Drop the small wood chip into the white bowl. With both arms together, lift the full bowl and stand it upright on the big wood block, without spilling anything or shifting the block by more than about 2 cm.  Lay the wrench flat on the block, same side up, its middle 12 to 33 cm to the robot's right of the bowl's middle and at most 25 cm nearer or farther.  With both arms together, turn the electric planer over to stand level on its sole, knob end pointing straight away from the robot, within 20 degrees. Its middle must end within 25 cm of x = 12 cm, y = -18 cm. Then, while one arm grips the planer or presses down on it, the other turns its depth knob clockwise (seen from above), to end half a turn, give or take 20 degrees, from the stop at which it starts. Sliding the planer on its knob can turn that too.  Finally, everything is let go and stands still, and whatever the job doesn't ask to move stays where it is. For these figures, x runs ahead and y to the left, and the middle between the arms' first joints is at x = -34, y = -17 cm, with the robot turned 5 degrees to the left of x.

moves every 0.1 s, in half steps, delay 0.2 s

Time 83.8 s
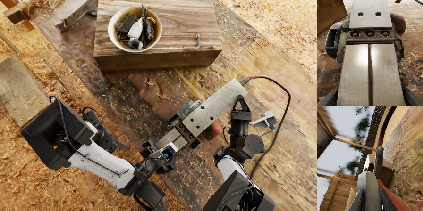C573 R579650305513496599528596500026 L513670262561549563565515426087

R527516496488508508490 L514464483474508497490
R537512492484514510490 L521446481471510492490
R543508488483518512490 L528432478470512489490
R557502471484522510490 L537426473470516483490
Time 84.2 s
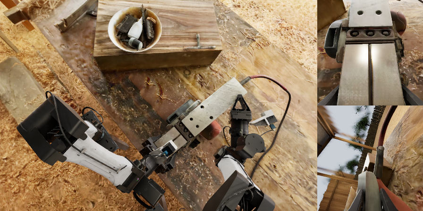C573 R579650306511497599528596499026 L512669263560553560565512425087

R572494455485528509490 L546420465469518478490
R585490435487532507490 L558422457472522475490
R600488416489536507490 L571420447473524470490
R611484400492542504490 L581422437472526467490
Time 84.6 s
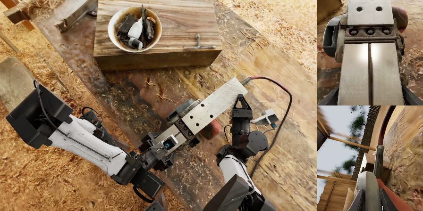C573 R580650306512503599527596493026 L512667265559561553562509422087

R616482391495544503490 L584420434472526465490
R617478389495546503490 L586418431472526465490
R619476387496546502490 L586414431470526463490
R604476406499542502490 L579416437472520465490
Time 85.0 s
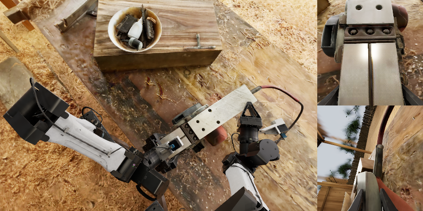C573 R587650298518508598526596487026 L515666262562563546555506417087

R607474401499544502490 L583414435470522463490
R612472392500548500490 L587412434468522464490
R603472403500546500490 L581412434468520464490
R594472414501544498490 L577410436469516462490
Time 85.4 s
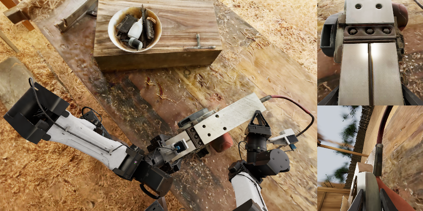C573 R594650289525512596525595482026 L520666259566565537547503412087

R601472406501546498490 L581408431466518462490
R613470391498552499490 L589404428462520462490
R609470396500550497490 L586404428462520462490
R602472402500550497490 L582402427462518462490
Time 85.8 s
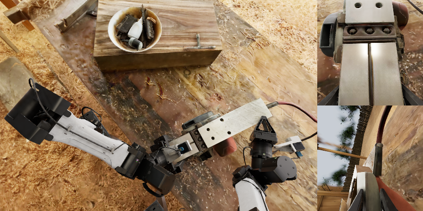C573 R598650285528513595525595480026 L522667258568566533542502409087

R607472396500552497490 L584400427460518460490
R616472381497556497490 L593398423457522461490
R613474385497556497490 L589398425457520461490
R603474398500552497490 L582396427460516460490
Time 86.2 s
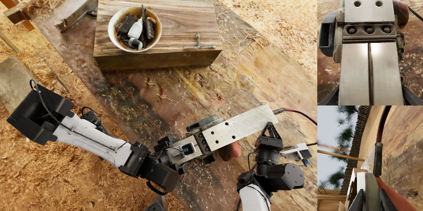C573 R602650279531515594524594477026 L525667256569567527537500407087

R591474412501550498490 L572396432460512460490
R601476396498554499490 L580396429456516462490
R600476398498554499490 L579396430457514461490
R597476401500554497490 L577396426457514461490
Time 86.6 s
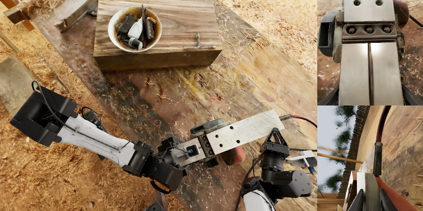C573 R606649274535517592524594474026 L528667254570568522532498405087

R607478386497558497490 L584396421453518460490
R601480394497556497490 L580396426453516460490
R600480398498554499490 L577394426454514461490
R592480407498552499490 L572394430454512461490
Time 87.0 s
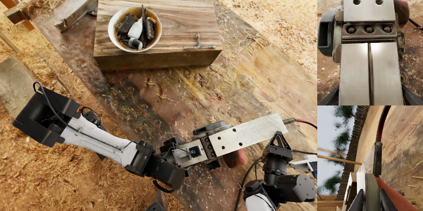C573 R609649270537518591523593472026 L531668253570569519529497404087

R589482412498552499490 L568392431454510461490
R589480415498552499490 L568392431454510461490
R605484389496558499490 L581394424449516461490
R605484389496558499490 L581394424449516461490
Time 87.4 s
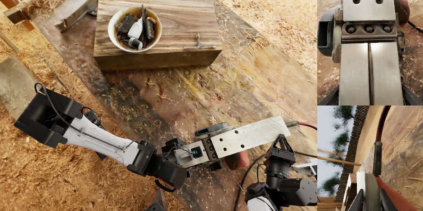C573 R610649268538519590523593471026 L532668252570569517527496404087

R602486392496558499490 L579392425450514460490
R593486403497554500490 L572390427453512460490
R590486411497554500490 L568390431453508460490
R589486412497554500490 L568390431453508460490
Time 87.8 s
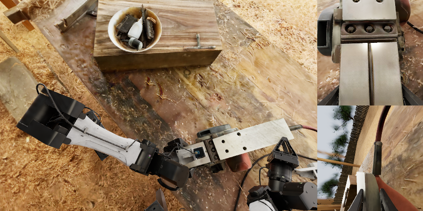C573 R612649266540519589523592470026 L533668252570570514525494403087

R589486412497554500490 L568390431453508460490
R590486411497554500490 L568390431453508460490
R589486412497554500490 L568390431453508460490
R589486412497554500490 L566390430453508460490
R589486412499554502490 L567390433454508461490
R606490387493560502490 L579392425449514461490
R605490389494558501490 L579394427450514460490
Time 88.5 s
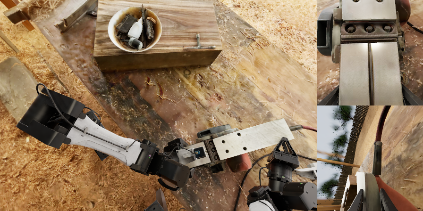C573 R612649265541519589523592469026 L533668251570570513524494403087

R600490391494558501490 L577394426450514460490
R593490400496556502490 L571396431453510460490
R603496388490560502490 L578400432447514460490
R602496389490560502490 L577400433447514460490
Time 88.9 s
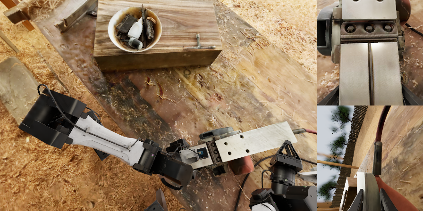C573 R614649263543521588522592467026 L535668250570571509522491403087

R599496392492558501490 L575400432450514460490
R605504379488562503490 L581402431446516462490
R601504384489560504490 L575402435449514461490
R599504387489560504490 L573402435452514461490
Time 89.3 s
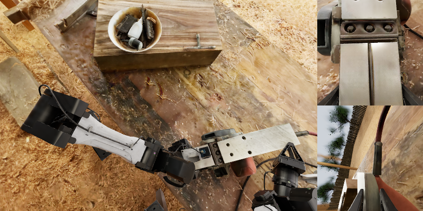C573 R616648261545522587522591465026 L537668249570572505520487403087

R592506392492558504490 L566402437454510461490
R590514401485560506490 L564406449448510463490
R592520405477562507490 L564410459441514465490
R589524415469560506490 L563416469434514467490
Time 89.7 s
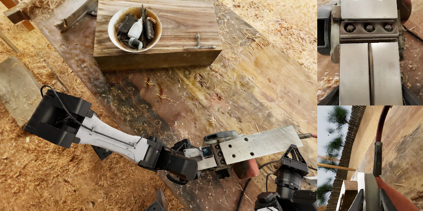C573 R618648259546524585522590463026 L539668248570572500518483403087

R581528424468558505490 L556422475434512467490
R574528426471556505490 L550426476441508468490
R568528429473554504490 L544428477445504469490
R566528427475552506490 L540428479449502471490
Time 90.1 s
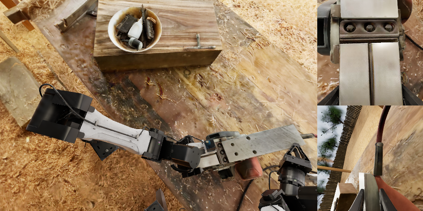C573 R620648260549530582523586455024 L541668250570571488514470406087

R562528432473552504490 L539430480450502473490
R558526434475550503490 L536434480449502474490
R556528437473548504490 L534436484448502476490
R553532440472546503490 L530438485446500477490
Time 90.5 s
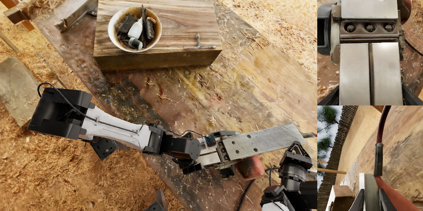C573 R621648262552534578521584449024 L542667251570569482513463408087

R552534439472546506490 L530440485448500479490
R550534435476544504490 L528442481452500480490
R548536431481542505490 L526444480457500481490
R548536428482542506490 L526444477459498480490
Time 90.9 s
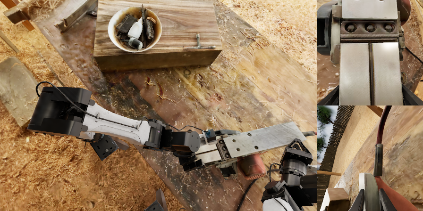C573 R622648263555538575521580444024 L543666253571566477512456411087

R546536427484540507490 L526446477461498482490
R546536427484540507490 L526446477461498482490
R546536427484540507490 L524446476461498482490
R546536427484540507490 L524446476461498482490
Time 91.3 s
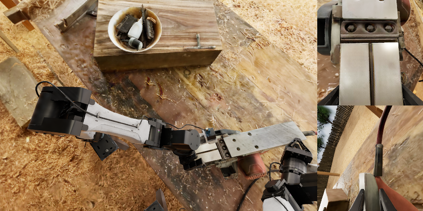C573 R622647264555539574521579443024 L543666253571566476512455412087

R546536427484540507490 L524446476461498482490
R545536434478542505490 L525444484455500482490
R544536443472542506490 L523444493448500481490
R544536448467542507490 L521444499443500482490
R543536450467542507490 L522446502443500482490
R544536448467542507490 L522448502441500484490
R544538448468542505490 L523450503443500485490
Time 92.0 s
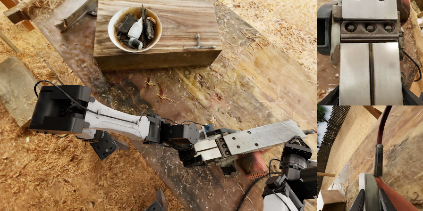C573 R622647265557542571521576438024 L543666254572563471510449414087

R544538448469540503490 L525452504441498484490
R545536447469540503490 L525454504443498485490
R545536444469540503490 L525456504443498485490
R544536443469540503490 L523458506443498485490
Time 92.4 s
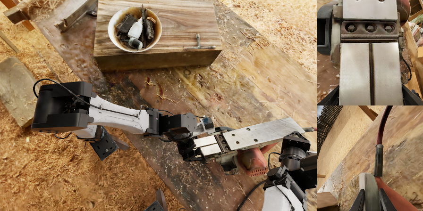C573 R622647269559549564521567429024 L543665258573557462508438422087

R542536444469540501490 L522460508444500486490
R539536444469540501490 L521462509446500487490
R538536446469540501490 L518464509448500489490
R537536445468538502490 L517466511449500490490
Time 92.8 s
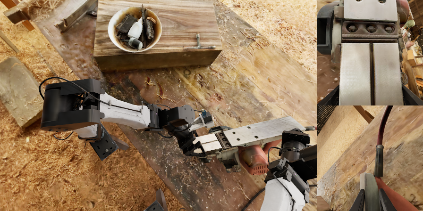C573 R623646271562552558521561423024 L544665260574550455505429430087

R534536445468538502490 L516468513451500491490
R533536447468536502490 L513470513451500491490
R529536449468536502490 L512472514452500492490
R527534450468534502490 L509474515454500494490
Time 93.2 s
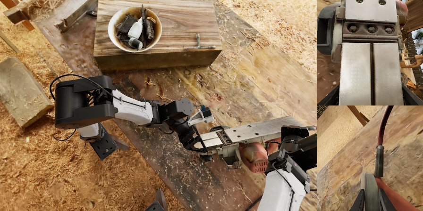C573 R624647273567556549519551416024 L545665262575539447501419442087

R526534452468534502490 L509476515455502495490
R523534452468534502490 L507476516457502496490
R523534452468534502490 L507480516456502498490
R522534456468532502490 L505482517457502499490
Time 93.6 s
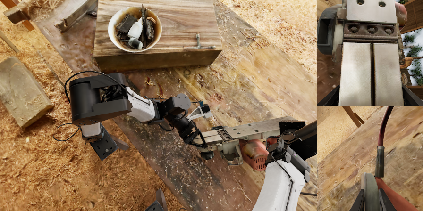C573 R625647276569559541517541410023 L546666265575529441498411454087

R520538459466530504490 L505484517456504501490
R518540458466530504490 L503488515458504502490
R518542455466530504490 L503490512456504503490
R519544451463532504490 L503490512458506505490
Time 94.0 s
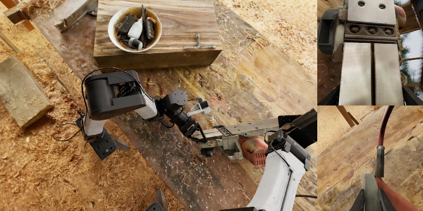C573 R626648278572562531515530406023 L546666268575518437495406466087

R520544447463532504490 L504494511457506509490
R519544444463532504490 L504498508459506513490
R518542440466532504490 L503508503461504520490
R516540436469530503490 L503514503462502526490
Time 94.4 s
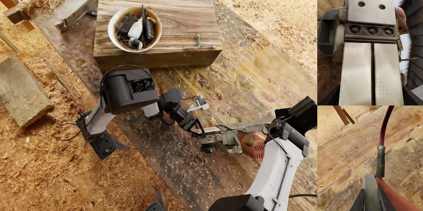C573 R626649282573564524514521403023 L546667271575509434493403478087

R515536433473530504490 L503514500467502525490
R514536432475530503490 L501520498468502531490
R513534433475528503490 L500526497467500535490
R510532433475526503490 L498530496467500538490
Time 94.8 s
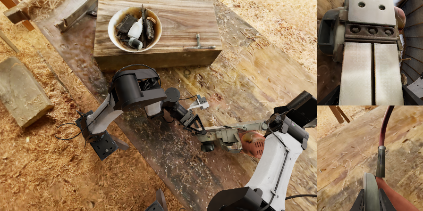C573 R626650282574565517511513401023 L547667272573502432492401489087

R509532435473526502490 L498538496465500541490
R507532437473526502490 L498544496464500545490
R507530437473526502490 L498550496463500550490
R506528438473524502490 L497550495464498548490
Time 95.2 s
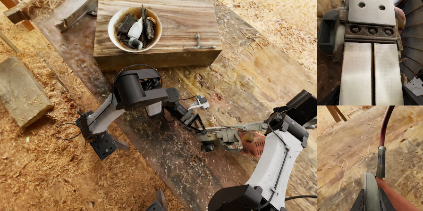C573 R627651282574566514510509401023 L547667273572500430494400493087

R503526438476524501490 L496550492467498548490
R502522440478524502490 L495552491468496546490
R502522440479522501490 L495552491469496545490
R502522440479522501490 L495552491469496545490
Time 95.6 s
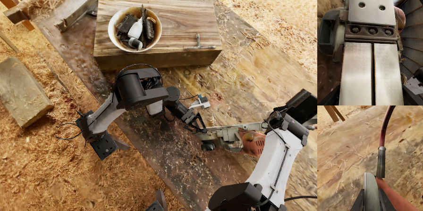C573 R627652282574566512509507401023 L547667273571500430495400495087

R502522440479522501490 L495552491469496545490
R502522440479522501490 L495552491469496545490
R502522440479522501490 L495552491469496545490
R502522440479522501490 L495544493476498537490
R502522440479522501490 L497534495482498529490
R502522440479522501490 L497526497488500521514
R502522440479522501490 L498518499494500513508
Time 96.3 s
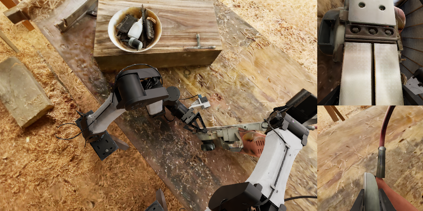C573 R627652282574566511509507401023 L547667273571500430495400495087

R502522440479522501490 L486510524498500509507
R503526448482516506490 L470498550
R503528451484512507490 L471496546
R507522462492512507490 L466480542507488495500
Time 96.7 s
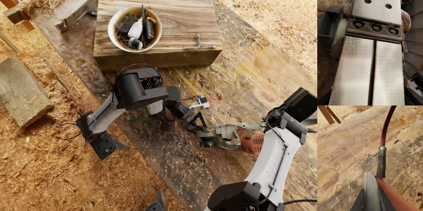C573 R627651280576565507504505400023 L547668273571501429501400500094

R512518476501510508490 L464466525509478492500
R514520463500516510490 L464458512509466495500
R517526447496524512490 L473450512512456494500
R517528434494530511490 L481446508515452494500
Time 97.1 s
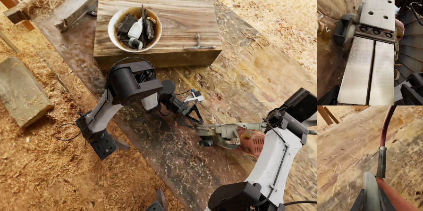C573 R627651279576565505502505400023 L543667280574502433505400502095

R517530424490536510490 L489448504518450494500
R516534416490538510490 L493468502517446501500
R516538410487540510490 L496478502517444504500
R512540402486542512490 L495500509517440514500
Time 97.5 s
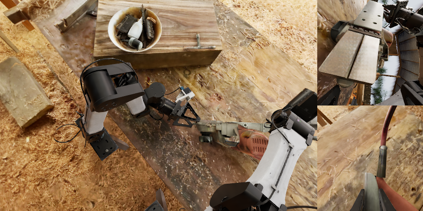C573 R629651275574567498492506400023 L538659281588505453507400502095

R510544398484544513490 L493520518517438521500
R507546395483544515490 L495532522518436525500
R504548393482544516490 L493540525520436526500
R501552390482544516490 L493548525522436530500
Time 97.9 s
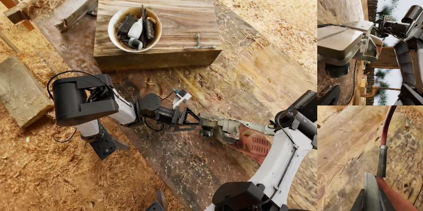C573 R630651269572568488478506403023 L539651277596506474507400500095

R496554387481544518490 L489550527526436531500
R492556386479544519490 L490550528529436531500
R489558383477542522490 L492546529532436531500
R483560384476542524490 L498542532534436528500
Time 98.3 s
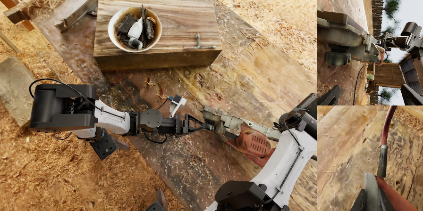C573 R630651262568569477462507408023 L540651275599514499514401499095

R480562381476542527490 L498536532537436527500
R481562395476534527490 L498544532537436527500
R486562409474524526490 L495554529540436530500
R487560420474516526490 L494556526541438528500
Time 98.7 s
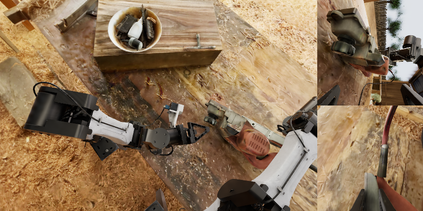C573 R629651255563571468448507415023 L542652273595519525521402495095

R489560427474512526490 L494554523543440527500
R489560430474510526490 L494548523543444527500
R489560430474508526490 L490542522541448525500
R489560430474508526490 L485538522537456524500
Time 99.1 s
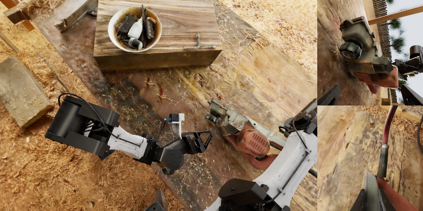C573 R629651253561571465444507417022 L546656272584520550528405489095

R489560430474508526490 L480536522532468523500
R489560430474508526490 L479538519531472525500
R489560430474508526490 L482538513530474527500
R489560430474508526490 L489536507530474527500
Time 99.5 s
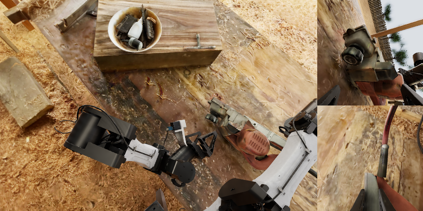C573 R629651253561571465444507418022 L548657273574516566532406487095

R489560430474508526490 L489538504531474528500
R489560430474508526490 L484538507529478528500
R489560430474508526490 L478538511526484528500
R489560430474508526490 L476532511523488529500
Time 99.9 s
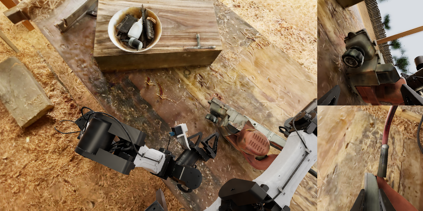C573 R629651253561571465444507418022 L550658272566512574533407485095

R489560430474508526490 L480530509522492528500
R489560430474508526490 L481530508520494526500
R489560430474508526490 L482532506520496526500
R489560430474508526490 L482532506520496526500
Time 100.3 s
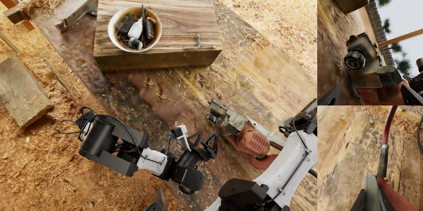C573 R629651253561571465444507418022 L550659273563511577535407485095

R489560430474508526490 L482532506520496526500
R489560430474508526490 L482532506519496528500
R489560430474508526490 L482532506519496528500
R489560430474508526490 L482532506519496528500
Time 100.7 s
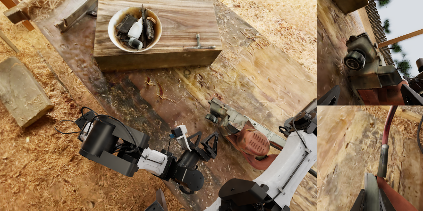C573 R629651253561571465444507418022 L550659273563511577534407485095

R489560430474508526490 L482532506518496525500
R489560430474508526490 L482530506518496525500
R489560430474508526490 L482530506518496525500
R489560430474508526490 L482530506518496525500
R489560430474508526490 L482530506518496525500
R489560430474508526490 L482532506518496525500
R489560430474508526490 L482532506517496527500
R489560430474508526490 L482532506519496528500
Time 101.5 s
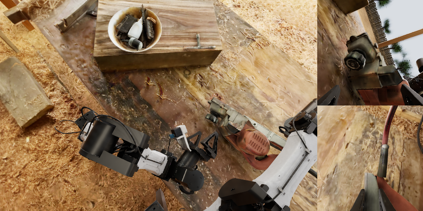C573 R629651253561571465444507418022 L550659273563511577535408484095

R489560430474508526490 L482532506519496528500
R489560430474508526490 L483530505518496525500
R489560430474508526490 L483530505518496525500
R489560430474508526490 L483530505518496525500
